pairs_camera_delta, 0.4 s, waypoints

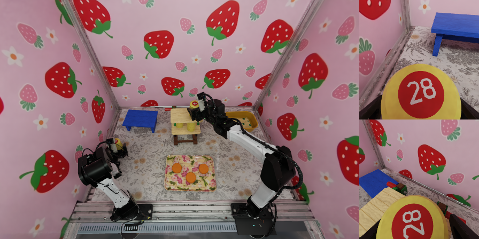R 86 -71 830, -51 -44 74, 84 -43 33, 82. L -406 173 953, -15 -49 86, 99 -13 10, 94. Camera 893, 0 -64 -77

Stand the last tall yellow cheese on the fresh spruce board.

R: position x=+0 y=+10 z=+10 rotation rx=-2.7 ry=+1.4 rz=-1.2 grip=+1 | L: position x=+0 y=+0 z=+0 rotation rx=-0.1 ry=+0.1 rz=+0.1 grip=+1
